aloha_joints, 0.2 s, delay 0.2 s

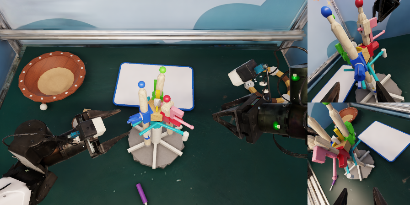R joints 12 61 62 -47 -33 -11, 263 -155 261, 46 65 -60, 67 -70 -24, 37. L joints -20 68 18 49 44 22, 263 88 211, 44 -90 -1, -84 -41 -36, 58. Camera 4 10 703, 54 -1 -84, -1 -100 1
[-0.346, 1.183, 0.321, 0.847, 0.764, 0.375, 0.60, 0.215, 1.058, 1.084, -0.812, -0.570, -0.196, 0.38]

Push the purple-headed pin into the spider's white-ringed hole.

[-0.222, 1.035, 0.392, 0.580, 0.889, 0.364, 0.60, 0.423, 0.954, 1.052, -0.977, -0.422, 0.074, 0.39]
